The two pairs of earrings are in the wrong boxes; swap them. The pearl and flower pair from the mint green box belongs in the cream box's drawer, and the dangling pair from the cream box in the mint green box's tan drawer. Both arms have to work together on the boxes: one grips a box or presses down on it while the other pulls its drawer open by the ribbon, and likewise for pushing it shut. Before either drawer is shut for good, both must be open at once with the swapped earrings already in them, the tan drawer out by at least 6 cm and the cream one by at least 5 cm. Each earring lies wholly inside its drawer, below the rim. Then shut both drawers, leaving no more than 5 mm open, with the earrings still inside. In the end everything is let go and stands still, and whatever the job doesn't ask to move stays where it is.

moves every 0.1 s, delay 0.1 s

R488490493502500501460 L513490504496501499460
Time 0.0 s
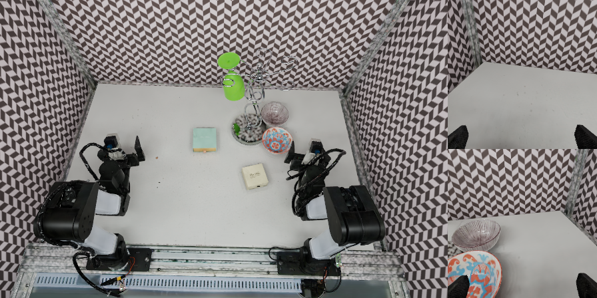C561 R581707372516511598599502484095 L419706374486510599599496514095

R476480486503499501460 L525480507491503498460
R466488485501499501460 L531480511488503498460
R467501488497502500481 L528491512484502498460
R470523492491504499490 L523518509477500499461
R482525495491506499500 L515529504477499499480
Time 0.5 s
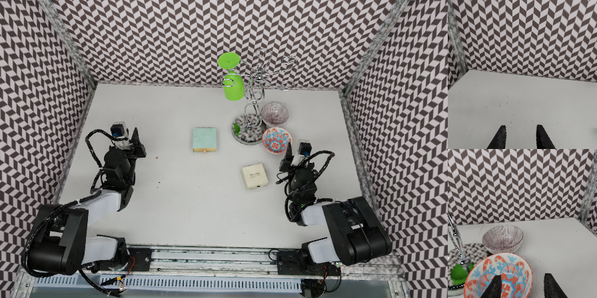C561 R566704368509511599600501491037 L431698378493519598600495508012

R481517497494506500500 L516521504479499499500
R475508499497506501500 L519515507481499499500
R466504499498504501500 L525510509481501499500
R464506499498504501500 L527513509480501499500
R467509499497506501500 L525517507478501499500
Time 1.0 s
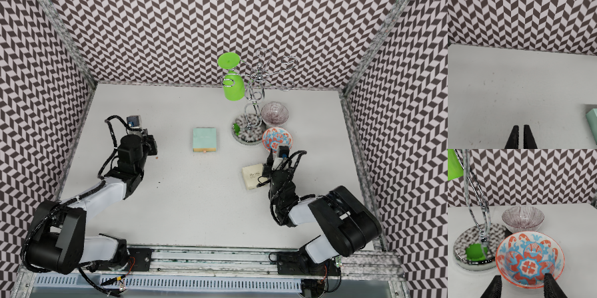C561 R552709367508517598600499492037 L441702381497540592600495505006

R468511499497506501500 L525519507477500499500
R467512500497505501500 L525519506477500499500
R467512500497505500500 L526518505478501500500
R466512500497505500500 L525517503478501500500
R465513500497505500500 L526517503478501500500
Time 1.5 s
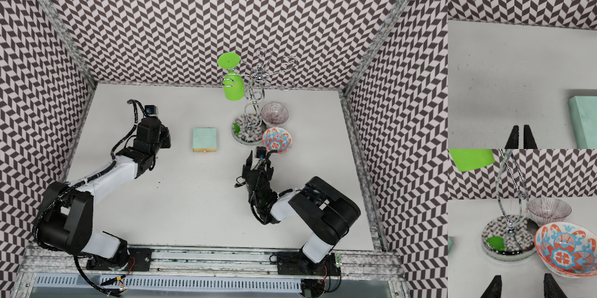C561 R536713367508521597600499492037 L451706386501559581600495503006

R465514501497505500500 L528517503478502499500
R466516501496504499500 L528518502478502499500
R466516501496504499500 L528519500477503499500
R466517501496504499500 L528519499477503499500
R466518501496503499500 L528519499477503500500
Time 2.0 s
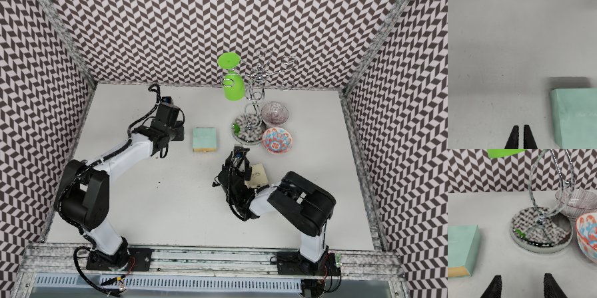C561 R517718368508525597600500492037 L464711391504578563600494500006

R466520502496503498500 L529520498477503500500
R466521503496503498500 L529521497476503500500
R466520504496503498500 L527521495476502500500
R470520505496503498500 L526520494476502500500
R476519505496503498500 L523518492478502500500
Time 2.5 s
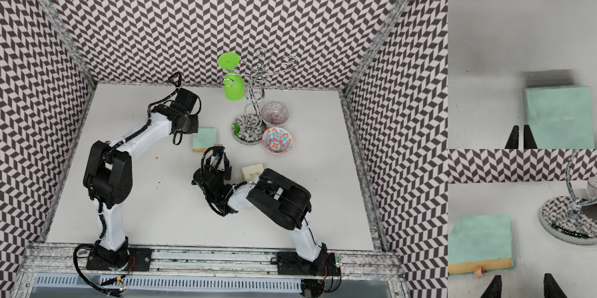C561 R501724370507529595600500493037 L476717396508590544600492497006

R482518504497503497500 L520516490480502500500
R486516503497503497500 L515514488481502501500
R492513501498502497500 L510511487485501501500
R495511502499502498500 L507511487486501502500
R497510503499502498500 L506512487487501502500
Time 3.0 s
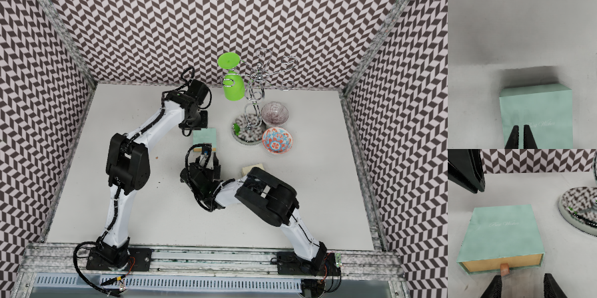C561 R494729372507532594600499493037 L483720397510595529599491496006

R496510504 L507512490488501501500
R496509505 L507513490489501501500
R497509505 L506513489489501501500
R497510506 L507511491490501501500
R497510505 L507510491490501502500
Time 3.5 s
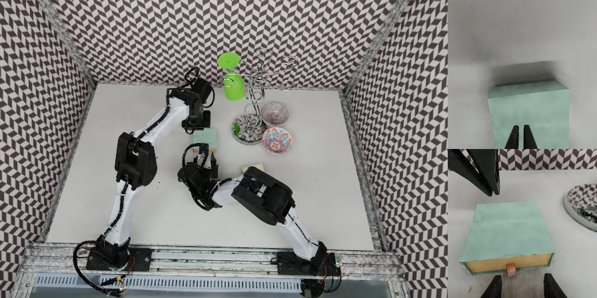C561 R492730374507532594600499493037 L485722397511597522599490496006

R499508504 L504509490491501502500
R500505502 L501508488492500502500
R501504502 L499507487493500502500
R501504501 L499505489495500502500
R501504501 L500505491496500502500
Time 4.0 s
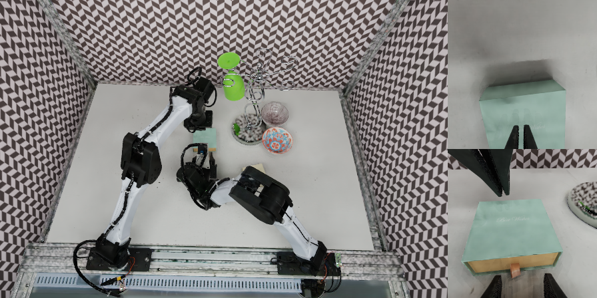C561 R491732374507533594600499493037 L487723397511598518599490495006

R501504501 L500505492496500502500
R502504501 L500505493496500501500
R502503501 L500504495497500501500
R502501500 L499502498
hold
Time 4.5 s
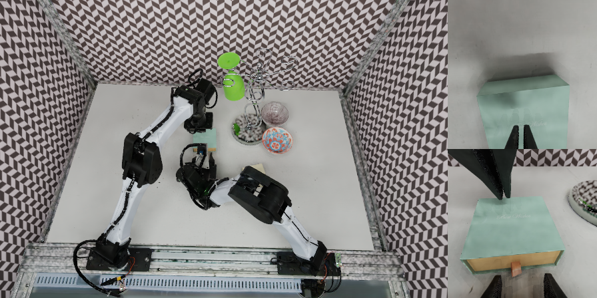C561 R491733375508533594600498492037 L487725395510598515599491495006

hold
hold
hold
hold
hold
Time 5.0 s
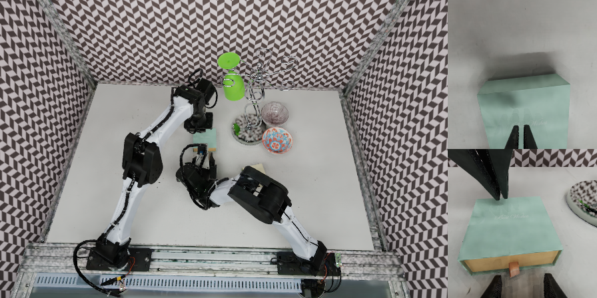C561 R491733375509533594600497491037 L487724395510599514599491495006

R498500503499498500500 L501505502
R497501505498496500500 L501510503501500499500
R495502507497494500500 L500515502
R494503510496492500500 L499520500500500500500
R493503510496491500500 L495526493495500503500
R492501509496491501500 L492530489492500505500
R491500506498492501500 L493530488491500505500
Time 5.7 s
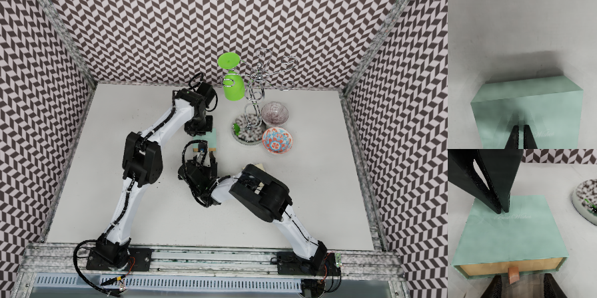C561 R491734377505536593600496496037 L486729394509599513600492496006

R491498504499493502488 L493529489492500504500
R492497504499494502488 L494529489492500504500
R494497504499495502493 L494529489492500504500
R495497504500496502500 L493529489493500504500
R495496503500497502482 L493529489493500504500
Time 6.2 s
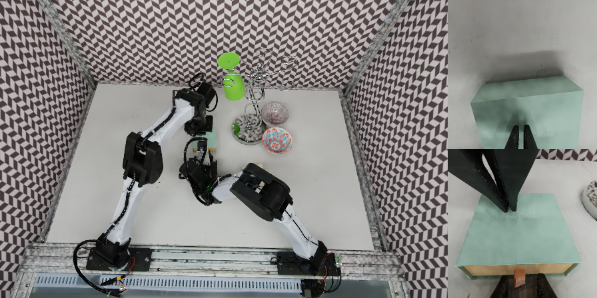C561 R490735378501538592600496500025 L486729394509599512600492496006

R495496503500497502482 L493529489493500504500
R496496502500497502492 L493529489492500504500
R497496502 L493529489492500504500
R497496502 L494529489492500504500
R497496502 L493529489492500504500
R497492494501498502500 L493529489492500504500
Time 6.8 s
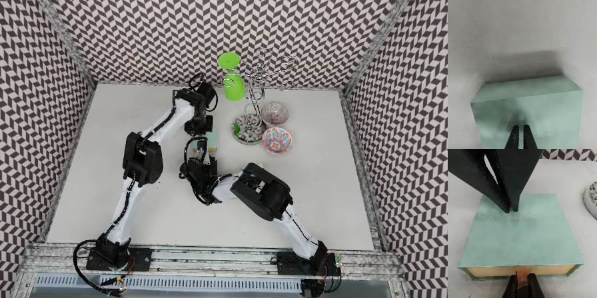C561 R490735378500538592600496501010 L486729395509599513600492496006

R497488485502499503500 L493529489492500504500
R498489476502499503500 L493529489492500504500
R500489469 L493529489492500504500
R500489464501501503500 L493529489492500504500
R500489463501502503500 L493529489492500504500
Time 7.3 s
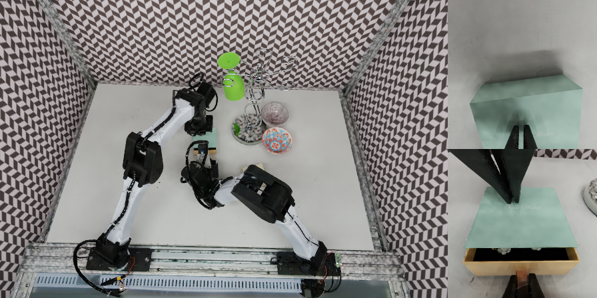C561 R490735372498539592600496504010 L486729395509599513600492496006

R500489463502502503500 L493529489492500504500
R500489462502502503500 L493529489492500504500
R499489465502502503500 L493529489492500504500
R499489469502502503500 L493529489492500504500
R499489478502502503500 L493529489492500504500
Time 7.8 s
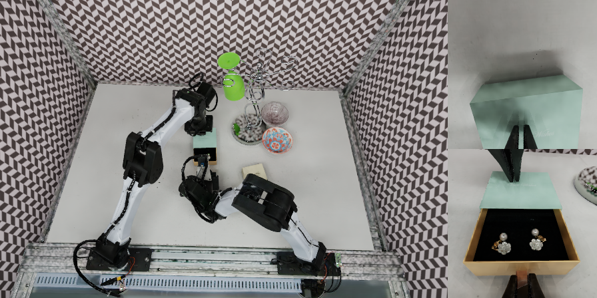C561 R491735361498539592600496503010 L486729395509599513600492496006

R499488485502502503500 L493529489492500504500
R498488490502502503521 L493529489492500504500
R498488492502502503521 L493529489492500504500
R499489492502502502513 L493529489492500504500
R500490494 L493529489492500504500
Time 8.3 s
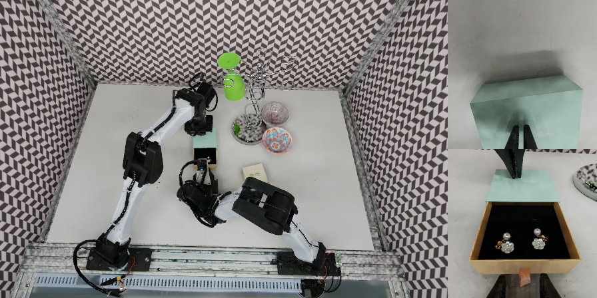C561 R490734358497538592600499504030 L486729395509599513600492496006

R502492495 L493529489492500504500
R504496498 L493529489492500504500
R505479495501502500500 L497507497498500501500
R503460490501501502500 L502484505504500498500
R501462491 L500470502506500497500
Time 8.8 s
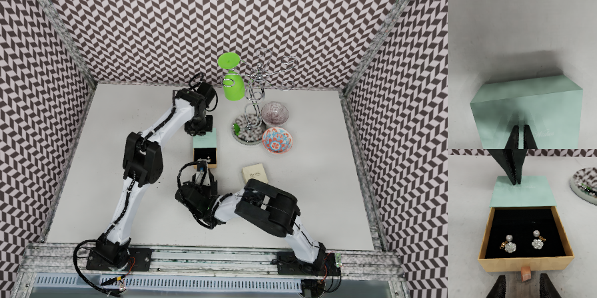C561 R490728356498537593600500502030 L486729395509599513600492496006

R501477494 L499459500506500497500
R504501498499500497500 L498454497506500497500
R506523499497500492500 L498457498506500497500
R505529499497500491500 L499464499506500497500
R505532499497500491500 L499472500505500498500
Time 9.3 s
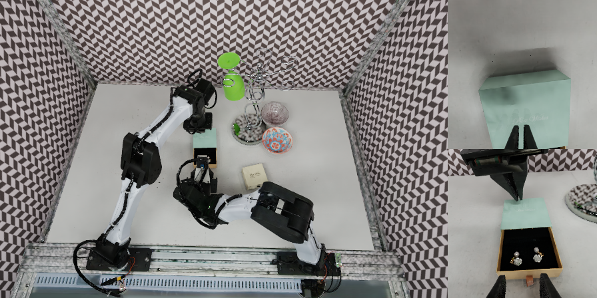C561 R489719355496535594600505502030 L486722394510598515599491495006

R505530499497500492500 L499483499503500499500
R504524499497500493500 L499488499
R503518500498500495500 L500491499501500499500
R503517500498500495500 L500494499
R502516500499500496500 L499497498500500500500
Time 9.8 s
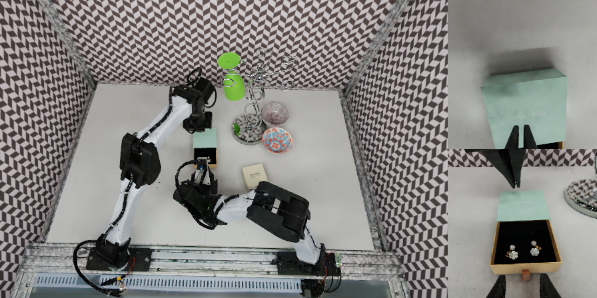C561 R490723354498536593600501502030 L486722394510598515599491495006

R502516500499500496500 L499500499
R502514500499500496500 L499502499499500500500
R501507500 L499502499
L499502498
L499502499
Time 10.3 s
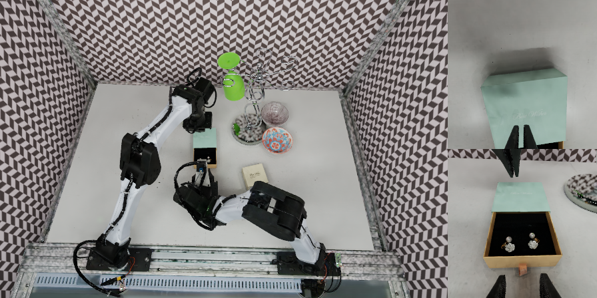C561 R491727354499538593600498502030 L486722394510598515599491495006

L499502499
L499502499
L499502499
L499502499
L499502499
L499502499
L499502499
L499502499
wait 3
R511484492498500503506 L502484488505505497500
R521468483497501506506 L504468476510510493500
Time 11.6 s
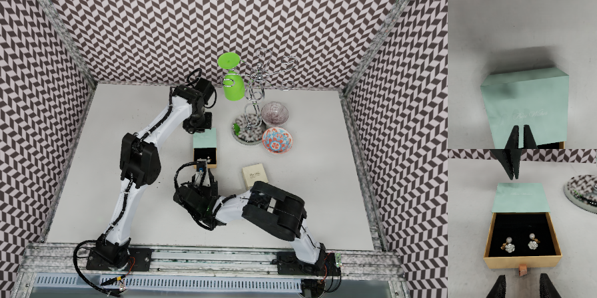C561 R491727354499538593600497502032 L486724393509599514599491496006

R534467477495501506500 L512462471513514491500
R537471475494501506500 L525449482519516486500
R539487475492500504500 L534454491521517485500
R531502480492499500500 L527471495515513489500
R532507480491499499500 L525481492512512491500
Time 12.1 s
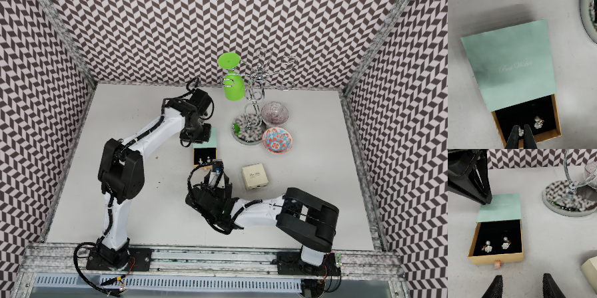C561 R503716348500540592600503499035 L488718379518597518597485481006

R534506480491499500500 L526482491512513491500
R541504478490499501500 L528478484513514490500
R532502482492499502500 L527472490513512490500
R533505484491500502500 L529470492514512489500
R535509484491500501500 L529472492514513489500
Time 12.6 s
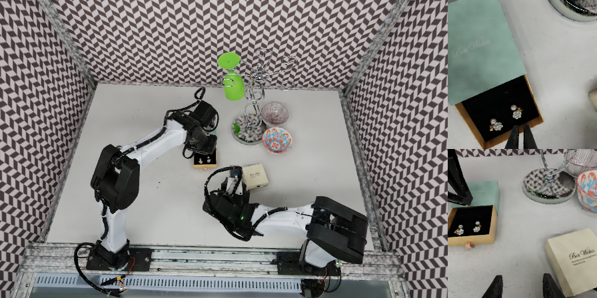C561 R516716341500546589600503499035 L495719372527594520593480468006

R544513482490500500500 L530477486513514489500
R536510487491500501500 L527477490512512490500
R535512490491500501500 L531475490513513489500
R536516491491500501500 L534474489514515487500
R539520491490500500500 L535475486514515487500
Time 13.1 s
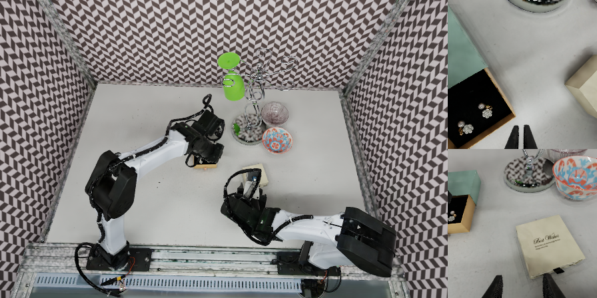C561 R532718337500553585600505496035 L503719364537590522585476453006

R531527496490499498500 L540475483515517486500
R520534502489498496500 L545475484516518485500
R511533503490497496500 L540474488514516486500
R503521501493496498500 L538481492513514488500
R496508499496496502500 L534487496511512489500
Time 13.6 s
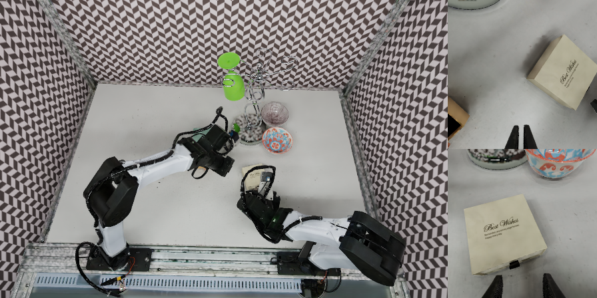C561 R542729337506562578600498493035 L515719355549585520572473436006

R495502499498497503500 L531493497510511491500
R497503498498498502500 L528497496508511492500
R499503498498498502500 L525501497506510494500
R499503498498498501500 L522501499506509494500
R500503498 L521498501506508494500
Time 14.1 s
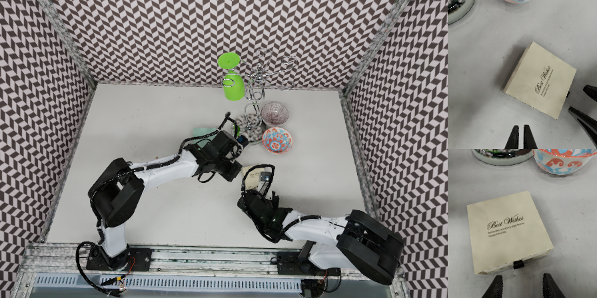C561 R541729338503562578600500496035 L522721352555581519564473428006

R500501498 L520495503507507493500
L520494503506507493500
L520494503506507494500
L519495502506507494500
L518493503506506494500
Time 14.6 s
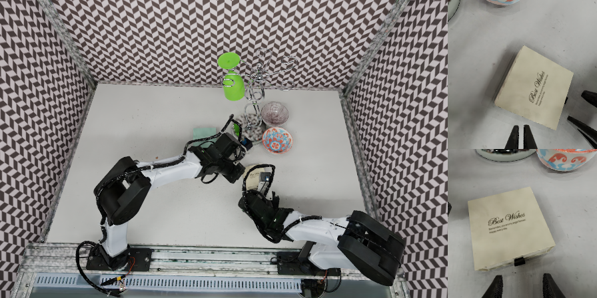C561 R541729337502563578600501497035 L526724352558580518560473425006

L517489503506505494500
L514488504506504494500
L513488503505504495500
L512488503505504495500
L511489503504504495500
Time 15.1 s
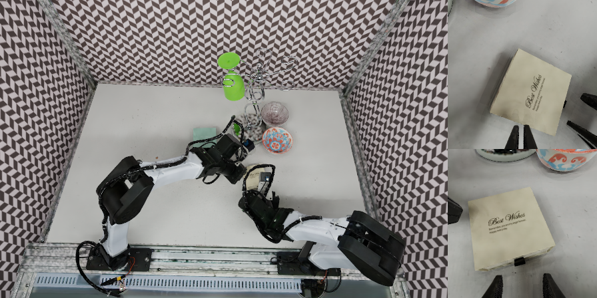C561 R541729337502563578600501497035 L527724352560578518558473423006

L510490503504503496500
L508492503503502497500
L506493503502501498500
L504495502
L502497502
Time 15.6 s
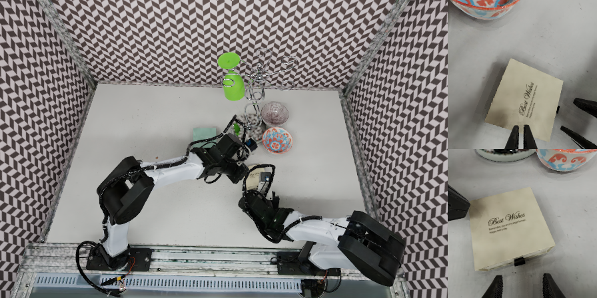C561 R541729337502563578600501497035 L530722352563576518554474420006

hold
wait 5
L502508502500499498500
L505516505501499496500
R499503503497496500500 L504522504501499495500
R499506506494492499500 L500526502500499496500
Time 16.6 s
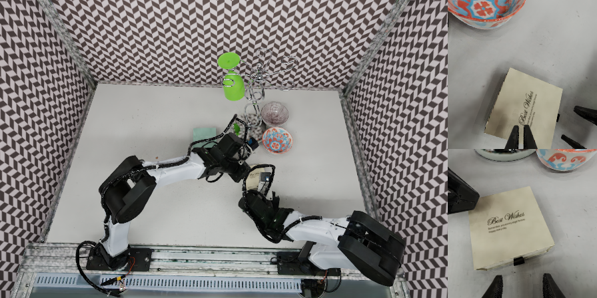C561 R542729337502564577600500497035 L532723354565573520553474419006

R496508508491487499500 L493527497498499501500
R490508508490482501500 L489526495496499503500
R485505507492480502500 L483529490493498508500
R483503506494479503500 L475538485490497512500
R482500504496481503489 L475538484490498512500
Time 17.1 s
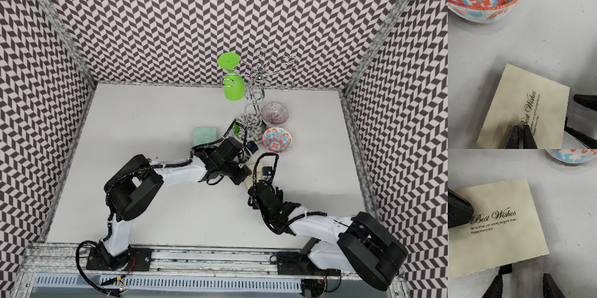C561 R544733340495572569600498509035 L532727354566572520553473419006

R483498503498484504489 L475538485490498512500
R484497502499488504493 L475537485490498512500
R487497502500492503500 L475537484490498512500
R489496502501495503482 L475537484490498512500
R490496503501496503483 L476537484490498512500
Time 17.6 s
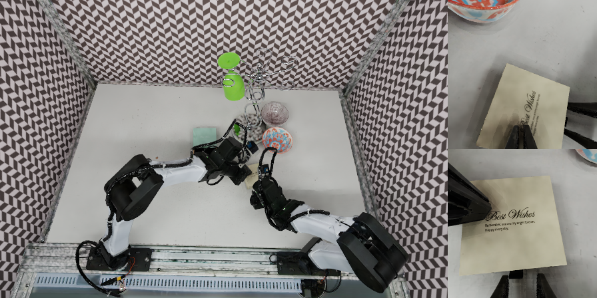C561 R542734341488575565598499519020 L532728354566572520553473419006

R490496503502497503493 L477536484491498512500
R492496503502498503500 L476536484491498512500
R492496503502498503500 L476536485491498512500
R493496503502499503500 L476536485490498512500
R495494496502499504500 L476536485490498512500
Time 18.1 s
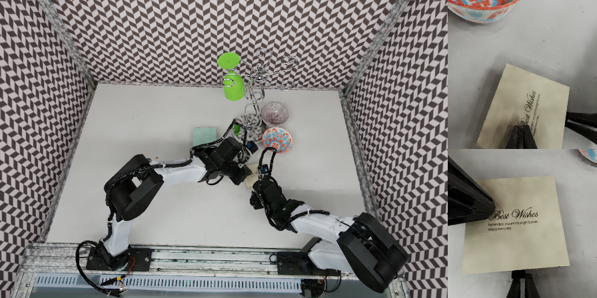C561 R542734341487575565598499521005 L532728354567572519552473419006

R497491489503499504500 L476536485491498512500
R501492479503499504500 L476536485491498512500
R504495471501500503500 L476536484491498513500
R510502467 L476536485490498513500
R520510465496504496500 L476536485490498513500
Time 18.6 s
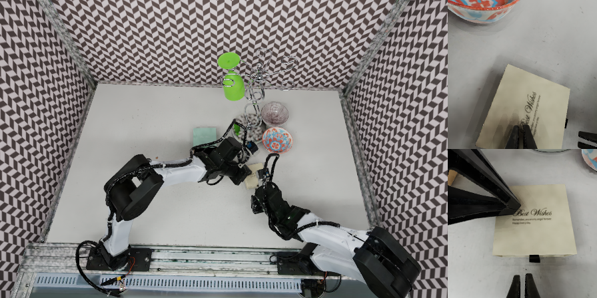C561 R538728335476568569596507526005 L532728354567572519552473419006

R524515467495505493500 L476536485490498513500
R526515471495506492500 L476536484490498513500
R525515481495507491500 L476536485491498513500
R524514488496507491500 L476536485491498513500
R522514493497506491526 L476536485490498513500
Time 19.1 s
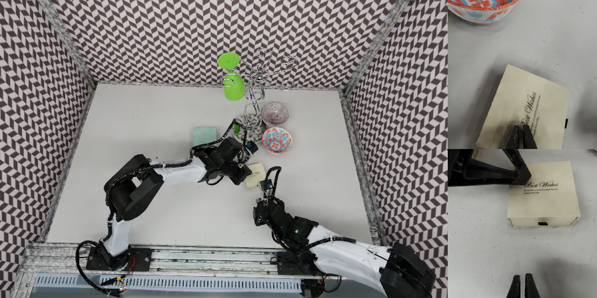C561 R540729327475569568596509526005 L532728354567572519552473419006

R519512494497505492526 L476536485490498512500
R517511495498504493513 L476536485490498512500
R516509495498504493500 L476536485490498513500
R514508496498503494500 L476536485491498513500
R510506497498502495500 L476536485491498513500
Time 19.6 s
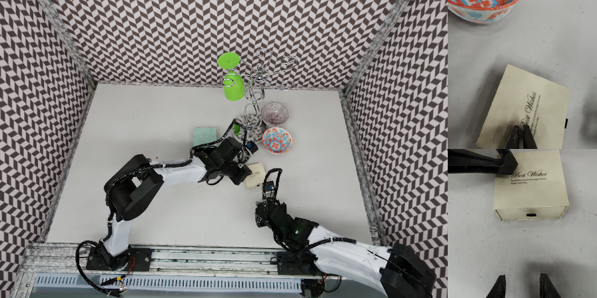C561 R543730326480571567597505523030 L532728354567572519552473419006

R507487494500501498500 L485514491495498506500
R505469490501501501500 L495493498499499500500
R502468492502501503500 L494479498501499499500
R501477497 L492468497501498498500
R504495499 L491459497502498497500
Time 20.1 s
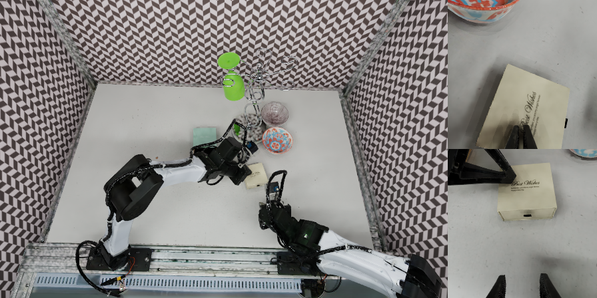C561 R544722323479568570597508522030 L532727353566573519553473419006

R503501499498500497500 L494454499504498495500
R500502500498500497500 L496462501504499495500
R500505500497500496500 L497473502503499496500
R499504500497500497500 L497486501501499498500
R497499501 L497491501
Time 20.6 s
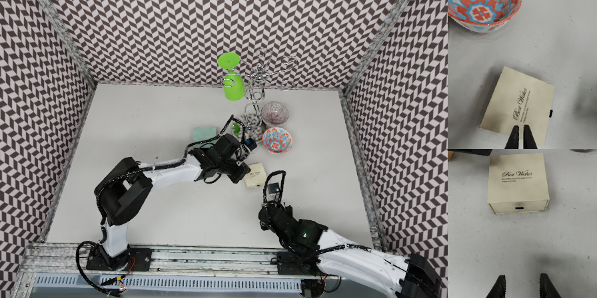C561 R546726322485573567598501521030 L531720352567571520552473419006

R495494503 L498493501501499499500
R495493503 L498495501
R494493503 L498498501500499500500
R494493502 L498501501
R494494502 L498504501499499500500
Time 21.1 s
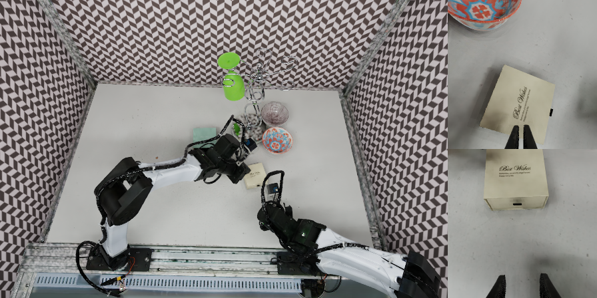C561 R546726322485573567598501521030 L530721352567572519552473419006

R496497501 L498503501
R498499500 L498501502
L499498501
L499497501
L499497501
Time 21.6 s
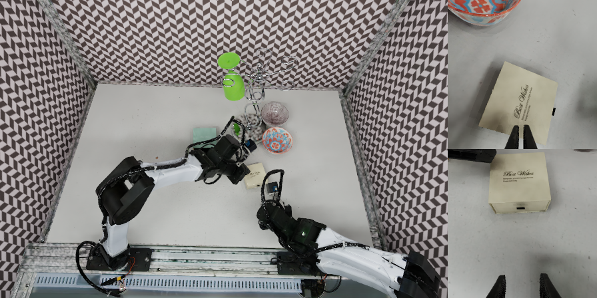C561 R545725322484573566598502522030 L530722352566572519553473419006

L499497502
L499497501
L500496501
L500496501
L501494502
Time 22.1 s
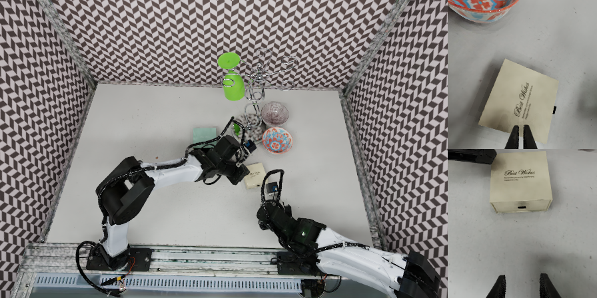C561 R545725322484573566598502522030 L530723352566573518553473420006

L501494502
L501495502
L501495501
L500495501
L500496500
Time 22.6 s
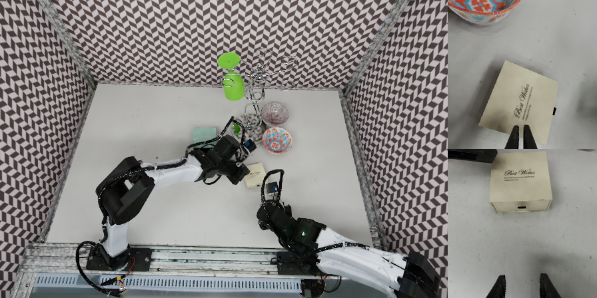C561 R545725322483573566598502522030 L530723352567572519553472420006

L500496500
L500496500
L500496500
L500496500
L500497500
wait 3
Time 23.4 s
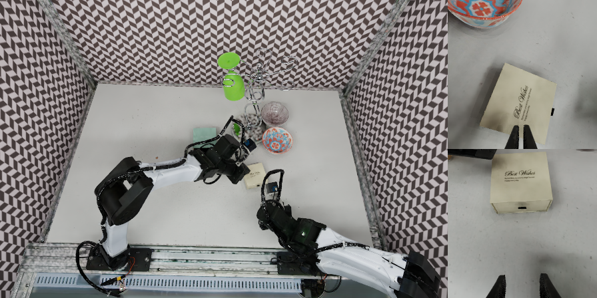C561 R545725322483573566598502522030 L530721352567572519553472420006

hold
R498506509 L502509505500499501500
R496511518501500499500 L504516510
R493519526 L504522510
R490525529500497499500 L504528509
R487522529501496500500 L499533503498499504500
R484514530502496503500 L495534497496499506500
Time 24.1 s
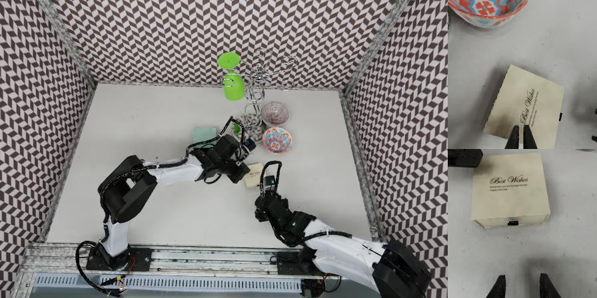C561 R545733332490576565598498518030 L531725354567571520553472420006

R484504521504495504500 L494530496496499506500
R486497516504496505500 L490533494495499508500
R488494512504496504500 L488534493494498510500
R492497510502498502500 L486536492493498511500
R494500507 L484538491492498512500
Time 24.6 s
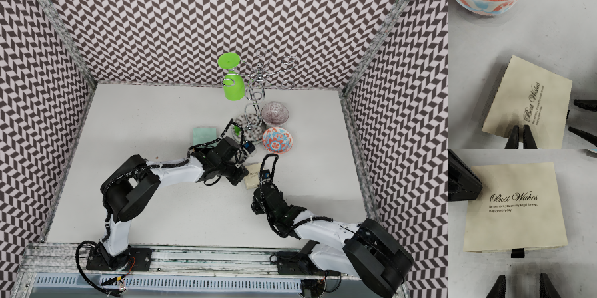C561 R542734338486573567598500521030 L530727353566573519554472421006

R495500504 L484538490492498512500
R496500506 L484538490492499512500
R496501507 L484538490492499512500
R496501507 L485538490492499512500
R496501506 L484538490492498512500
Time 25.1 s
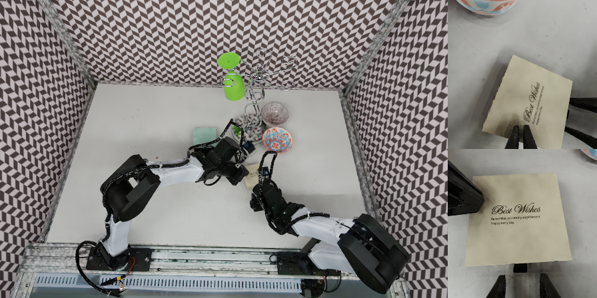C561 R541734340486573567598500521030 L530727353566573519554472421006

R496501507 L484537491493498512500
R496501506 L485536491493499511500
R496501504 L485536490493499511500
R497501502 L485536490492499511500
R497499501500499501500 L485536490492499511500
